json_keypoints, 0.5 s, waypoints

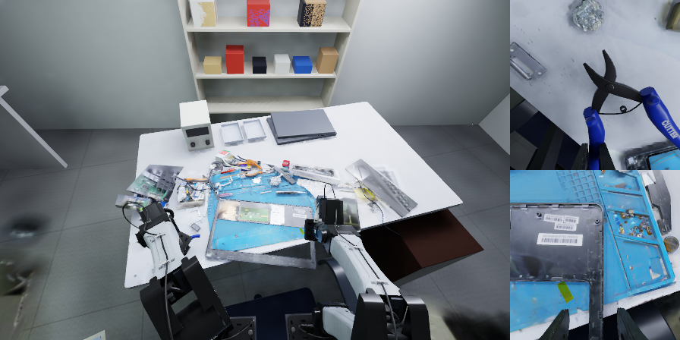R 287 -175 56, 48 -5 -88, -13 -99 -1, 41. L 210 288 53, 6 4 -100, 89 -45 4, 11. Camera -42 64 806, 63 -4 -78, -4 -100 2
{"right": {"points": [229.7, -169.3, 161.2, 290.9, -145.4, 56.3, 283.2, -205.5, 55.7]}, "left": {"points": [202.7, 283.1, 173.0, 223.9, 280.9, 53.9, 196.3, 294.6, 52.8]}}

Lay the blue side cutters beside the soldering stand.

{"right": {"points": [229.7, -168.0, 158.9, 291.0, -144.9, 53.9, 283.3, -204.6, 53.6]}, "left": {"points": [198.2, 284.5, 140.8, 209.3, 281.7, 21.0, 191.4, 290.7, 20.8]}}
